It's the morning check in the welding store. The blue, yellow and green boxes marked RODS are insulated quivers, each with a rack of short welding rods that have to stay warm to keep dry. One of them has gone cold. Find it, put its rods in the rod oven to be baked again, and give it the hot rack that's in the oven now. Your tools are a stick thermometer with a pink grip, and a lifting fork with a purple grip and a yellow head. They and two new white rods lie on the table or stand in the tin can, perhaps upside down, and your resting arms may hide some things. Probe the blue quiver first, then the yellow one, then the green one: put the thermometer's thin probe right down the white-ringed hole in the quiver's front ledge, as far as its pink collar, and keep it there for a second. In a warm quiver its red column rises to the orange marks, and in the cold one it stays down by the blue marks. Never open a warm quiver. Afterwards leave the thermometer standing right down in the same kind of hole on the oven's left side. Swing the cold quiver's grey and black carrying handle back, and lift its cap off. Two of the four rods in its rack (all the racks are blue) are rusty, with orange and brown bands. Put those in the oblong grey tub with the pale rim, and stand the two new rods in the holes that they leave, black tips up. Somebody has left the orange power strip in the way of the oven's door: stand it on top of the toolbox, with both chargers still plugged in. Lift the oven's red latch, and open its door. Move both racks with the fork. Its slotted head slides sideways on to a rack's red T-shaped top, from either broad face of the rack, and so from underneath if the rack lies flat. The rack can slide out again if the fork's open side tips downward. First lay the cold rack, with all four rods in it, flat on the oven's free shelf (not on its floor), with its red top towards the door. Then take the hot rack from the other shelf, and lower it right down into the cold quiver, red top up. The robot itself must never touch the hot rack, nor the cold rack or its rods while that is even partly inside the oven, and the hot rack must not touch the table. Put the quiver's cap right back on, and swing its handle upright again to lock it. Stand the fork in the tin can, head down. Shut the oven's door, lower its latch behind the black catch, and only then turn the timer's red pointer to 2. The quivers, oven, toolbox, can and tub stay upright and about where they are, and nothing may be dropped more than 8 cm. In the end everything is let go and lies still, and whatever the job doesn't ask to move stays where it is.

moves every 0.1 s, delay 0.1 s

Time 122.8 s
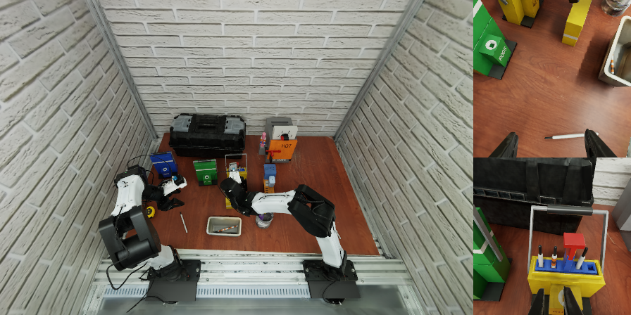C552 R499695379491536593599494512016 L443686344561576522538496408059

R497503512502503504500
R497503509502502504500
R496503507501502503500
R496504506501501503500
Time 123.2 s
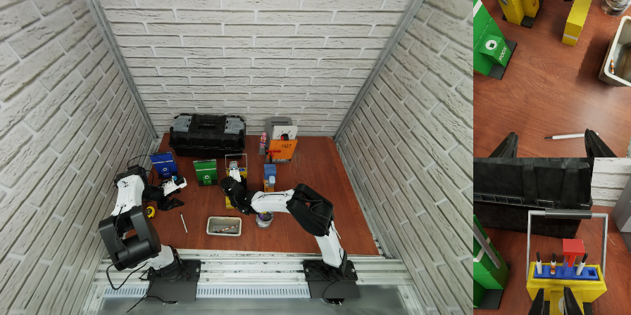C552 R499694380491535593599496511016 L443686344561576522538496408059

R497504506
R497504506
R497504505
R497501504
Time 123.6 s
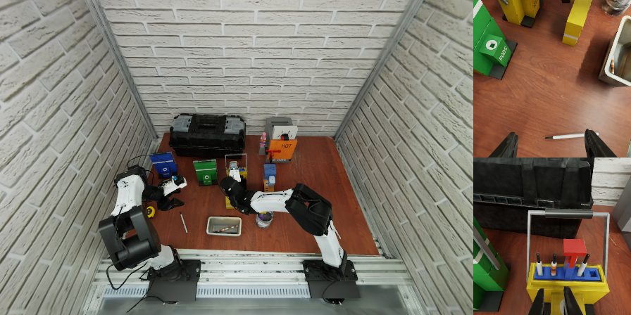C552 R499695381492535593599497510016 L443686344561576522538496408059

R498499502
R499498501
hold
hold
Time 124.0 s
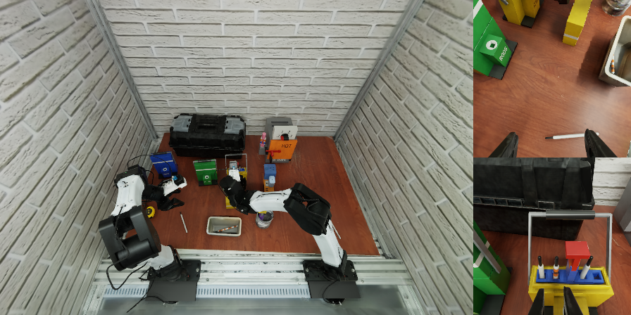C552 R498695382492534594600498510016 L443686344561577522538497408059

hold
R500501503500500499495
R500502506500500499495
R500503509
R500505509
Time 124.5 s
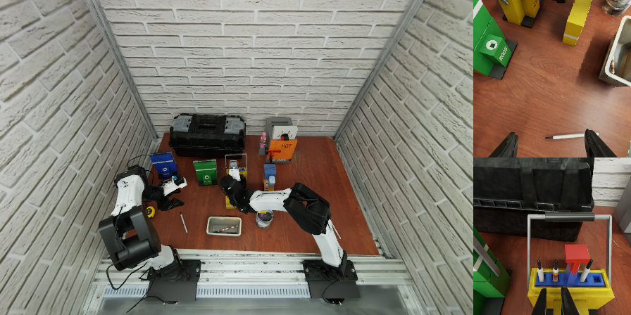C552 R498695383492533594600499509012 L443686344561577522538497408059

R499505507
R497504506
R496503506499497499500
R496503505499497499500
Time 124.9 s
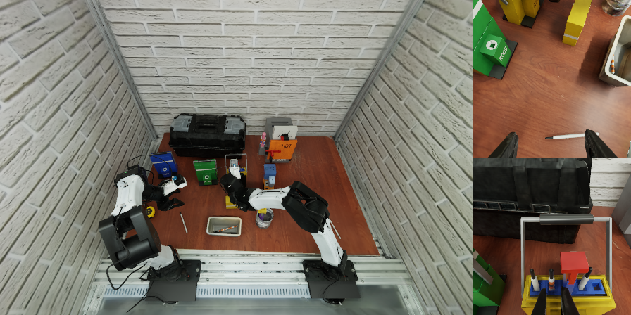C552 R499696386493533594600499507012 L443686344561577522538497408059

R497503503
R497503501
R497503500
R497502499
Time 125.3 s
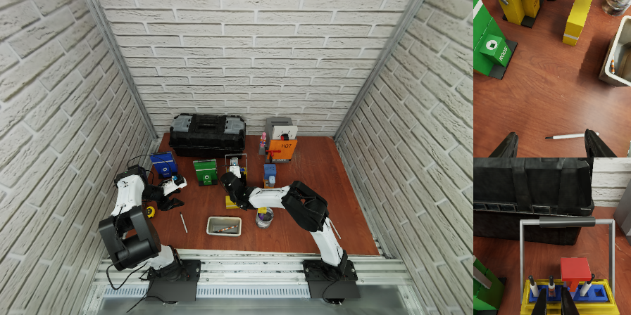C552 R499696387493534594600499508012 L443686344561577522538497408059

R497502500
R498501500
hold
hold
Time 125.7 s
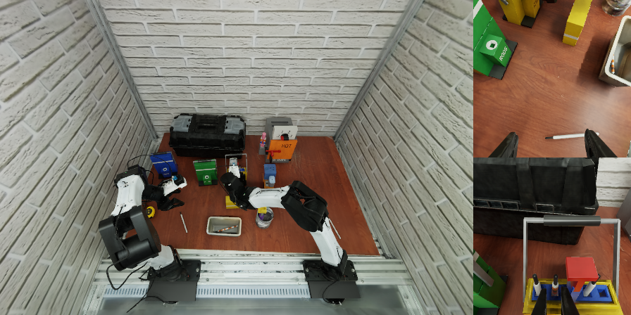C552 R498697387491534594600498510012 L443686344561577522538497408059

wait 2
R500501503
R500502506
R500503509
R500505510
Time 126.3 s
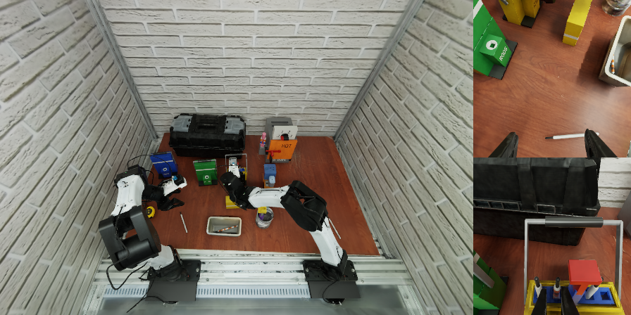C552 R497697388491534594599498510012 L443686344561577522538497408059

R500503507
R500502504
hold
hold
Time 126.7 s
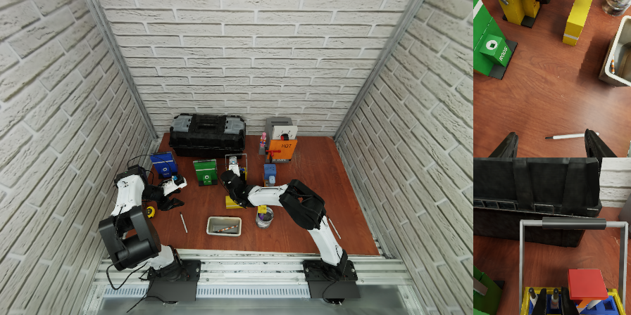C552 R498698390492535593599498510012 L443686344561577522538497408059

R500499500501499500489
R500499500501499500489
hold
hold
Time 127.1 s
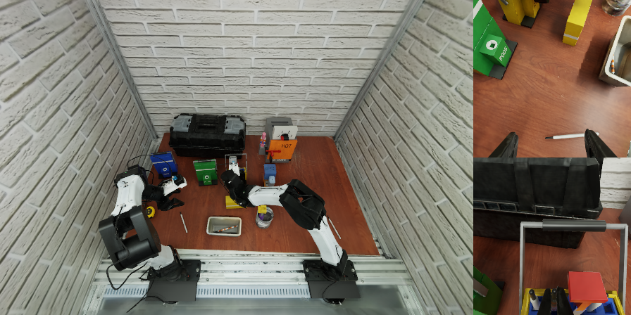C552 R498698390491534594599498510005 L443686344561577522538497408059

hold
R500498499500500499496
R499495499500500497496
R499492499500500495496
R498489499500500494496
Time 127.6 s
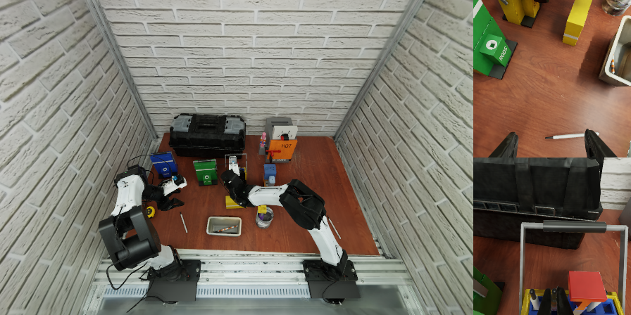C552 R498698390491534594599497511005 L443686344560577522538497408059

R499489499500501495496
R500490500500501496496
R501490500501502497496
R501490500
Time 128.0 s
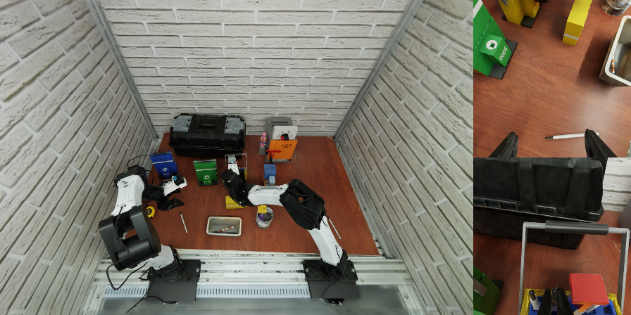C552 R497697390491535593599494511005 L443686344560577522538497408059

R501490500
R502490500
R502490500
R502492500
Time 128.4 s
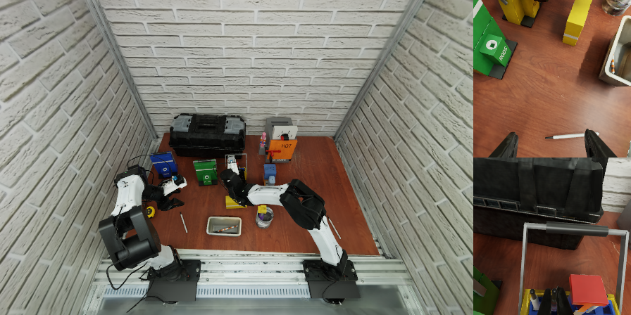C552 R497697391492535593599492511005 L443686344560577522538497408059

R502493500501501501496
R502494500501501502496
R501483500
R500470500500501503496
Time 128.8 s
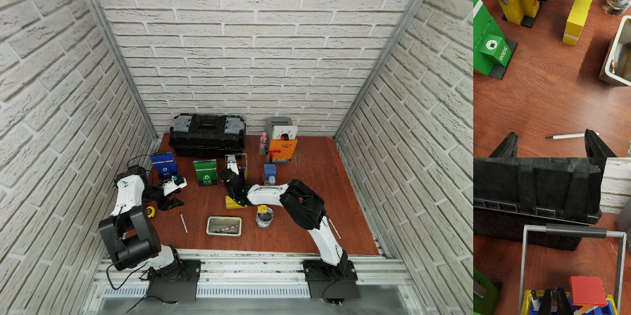C552 R497696391493535594599491510005 L443686344560577522538497408059

R499459500500501503496
R498453499501500503496
R498455498500500503496
R497459497
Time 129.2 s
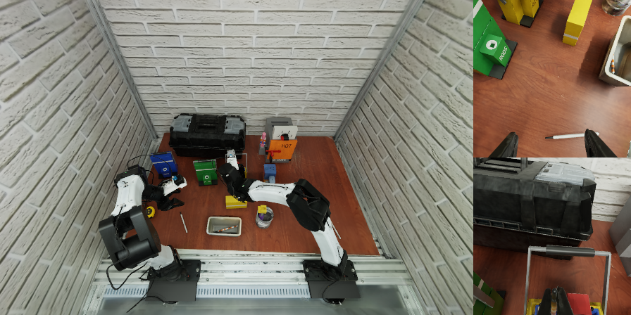C552 R497685391494534594599492509005 L443686344560577522538497408059

R498474497499499500496
R498488497499498499496
R498501495498498498496
R497506496498497498496
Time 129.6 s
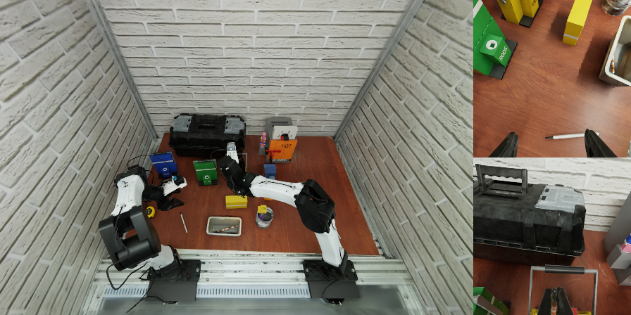C552 R497675392495532595599493507005 L443686344560577522538497408059

R496505496498497499496
R495504496498497500496
R495504497498497500496
R495503497
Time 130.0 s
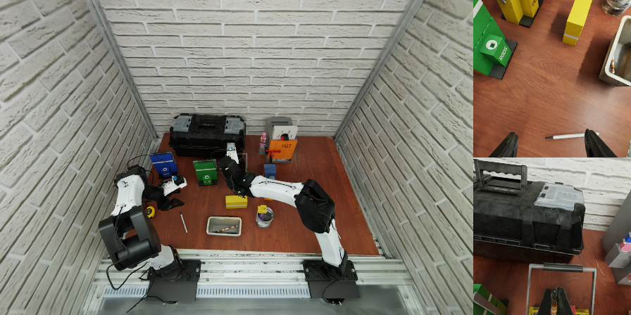C552 R498676391496533594599491508005 L443686344560577522538497408059

R496502498
R498501499
hold
hold
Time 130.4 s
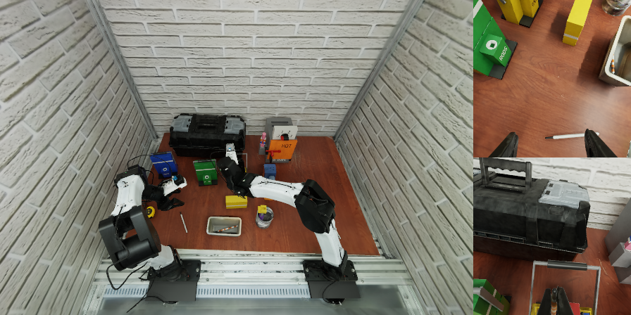C552 R496677391494534594599491510005 L443686344560577522538497408059

hold
hold
hold
R501494486500500500496
R501489472499498499496
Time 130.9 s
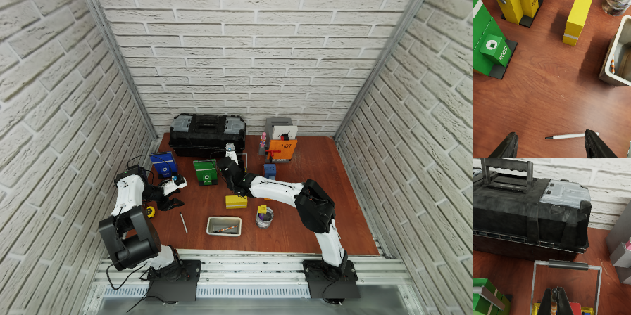C552 R496677390493534594599491511005 L443686344560577522538497408059

R501488472
R498491469496493497496
R498501469493490494496
R498512465489485490496
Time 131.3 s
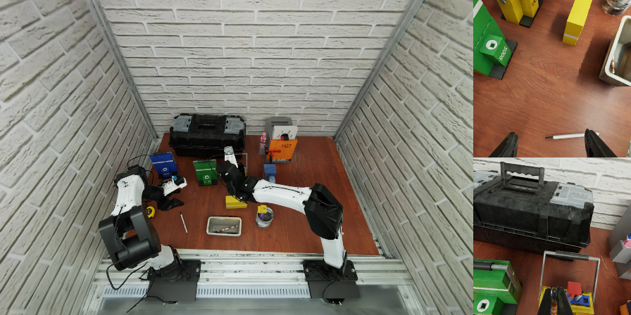C552 R495672380487537592598491518005 L443686344560577522538497408059

R494516461487481488496
R491516459486479488496
R491517459486478487496
R491518458486477487496
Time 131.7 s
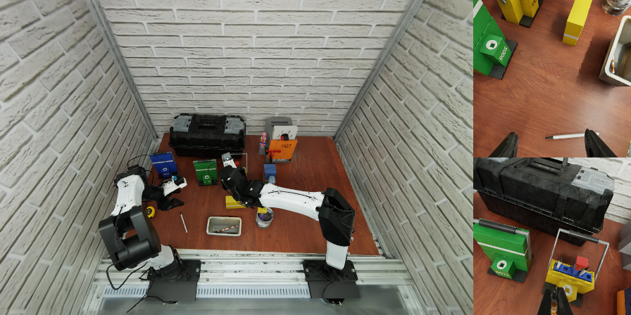C552 R493673370475547585593486535005 L443686344560577522538497408059

R492519457486477486496
R492520457486477486496
R492519456486477487496
R493518456486477487496
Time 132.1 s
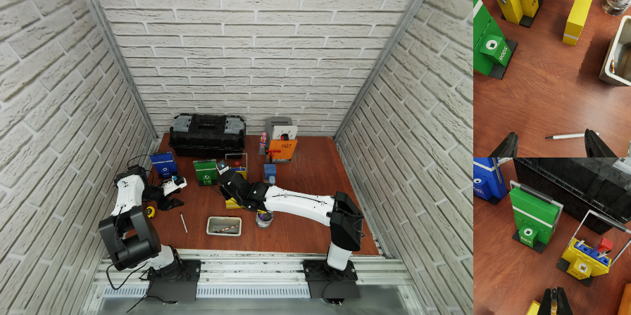C552 R491675357464560571581483556005 L443686344560577522538497408059

R493515456486476487496
R492512456486476488496
R490508456486476489496
R490506456486476490496
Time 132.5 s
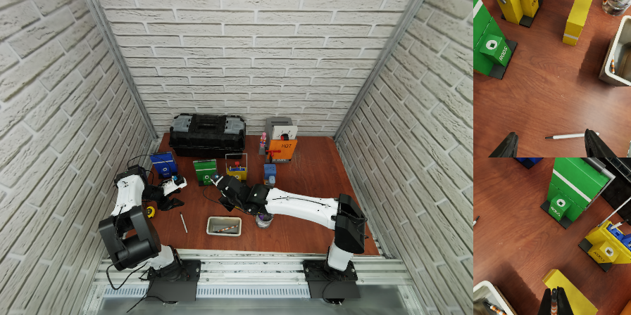C552 R489680344458574552564484575005 L443686344560577522538497408059

R491507455486476490496
R494509468490483491496
R495511470490484491496
R495513473491485491496
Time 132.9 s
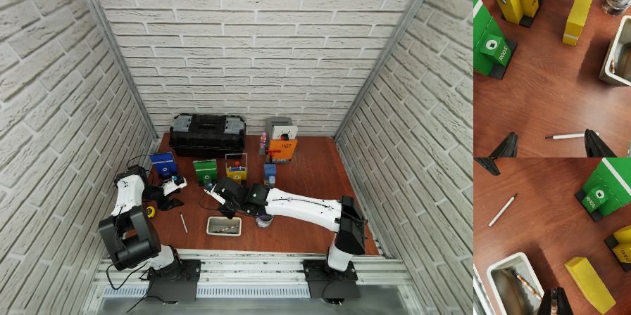C552 R487679333454582535547489587005 L443686344560577522538497408059

R494515473491485491496
R495517480492488492496
R496518482493490492496
R497516485494491493496
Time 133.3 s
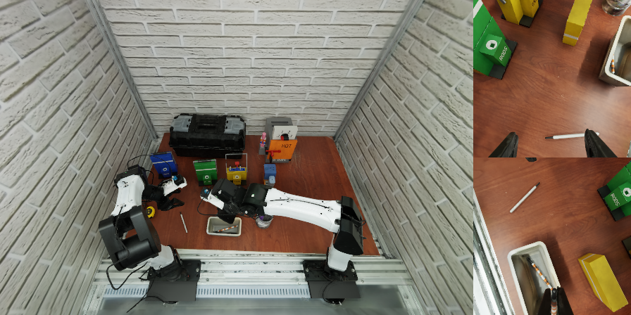C552 R486679327455586524536493593005 L443686344560577522538497408059

R495514485494491493496
R495514485494492494496
R495514487495492494496
R496515487495493494496
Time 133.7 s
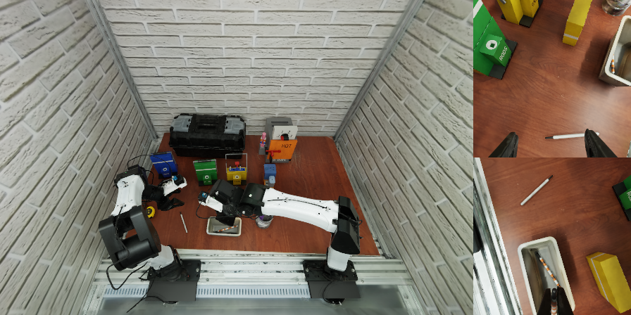C552 R485680323456588518530495595005 L443686344560577522538497408059

R496514488495493494496
R495513490495494495496
R496513493496495496496
R497512495497497496496
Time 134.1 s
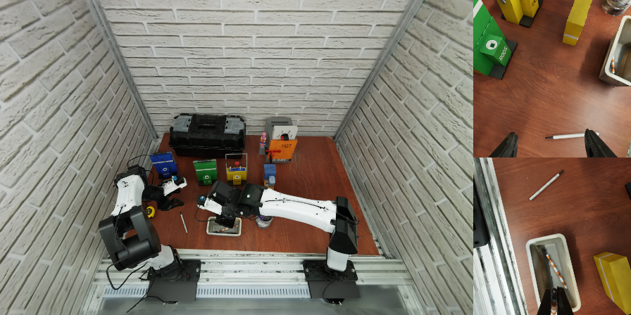C552 R485680320458590514525497597005 L443686344560577522538497408059

R497512496497497496496
R497512497498498497496
R496512498498498497496
R497511498498498497496
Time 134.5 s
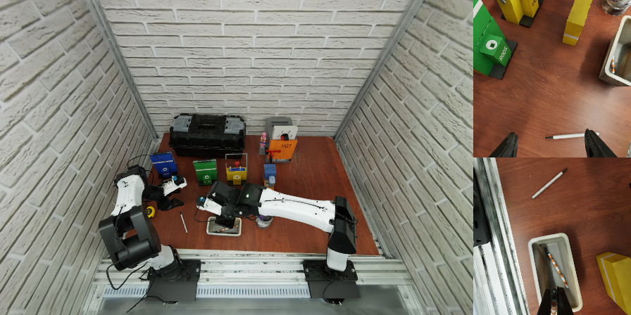C552 R485681320459590512524498597005 L443686344560577522538497408059

R498506498
hold
R500498499
R500498500
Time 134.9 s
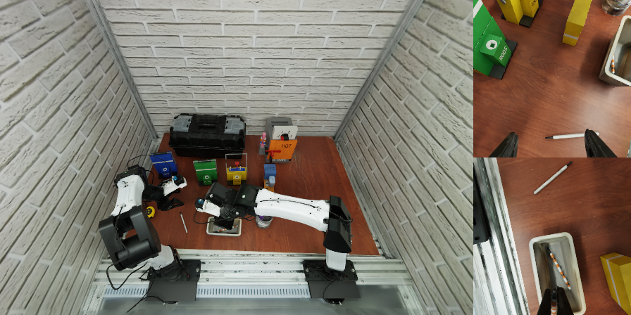C552 R484684319461591510522499598005 L443686344560577522538497408059

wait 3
R500504500
R500510500499501500496
R500510500
R500509500
R501509500
R501508500
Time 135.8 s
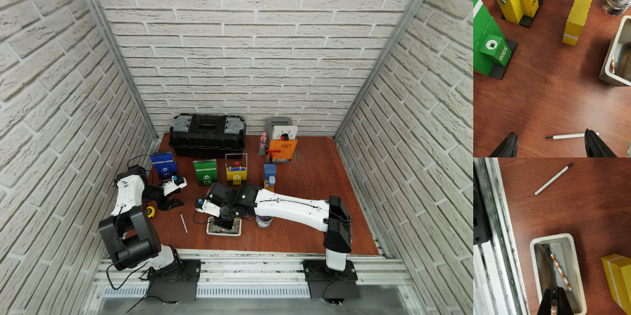C552 R484684319460591509522500598005 L443686344560577522538497408059

R501508501
R502509500
R501522501
R501534501
R499541502
